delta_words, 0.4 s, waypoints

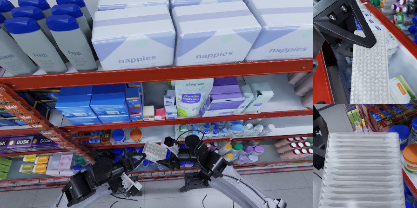R 4 773 185, -90 41 11, 23 25 94, 69. L -85 729 153, 80 42 43, -41 91 -12, 81. Camera 980, -2 86 51, 100 2 0

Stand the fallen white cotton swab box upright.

R right 2 up 5 near 2 tipleft 1 close 5 L right 1 up 4 near 3 tipnear 2 tipright 1 open 1
